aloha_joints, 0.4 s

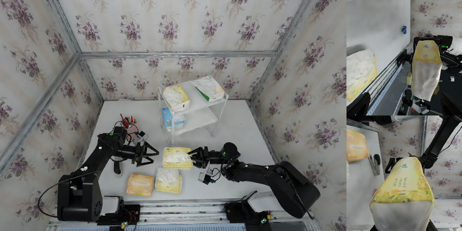R joints 32 81 20 64 -59 -87, 186 -19 197, -1 100 2, 1 -2 100, 38. L joints -3 78 52 -66 70 2, 197 137 188, -5 -94 -34, -4 -34 94, 93. Camera -126 58 874, 64 -2 -77, -2 -100 1
[-0.049, 1.361, 0.909, -1.154, 1.221, 0.042, 1.00, 0.552, 1.419, 0.345, 1.125, -1.024, -1.510, 0.41]

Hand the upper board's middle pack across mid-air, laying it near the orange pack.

[-0.049, 1.357, 0.917, -1.194, 1.265, 0.042, 1.00, 0.552, 1.418, 0.345, 1.125, -1.024, -1.510, 0.23]
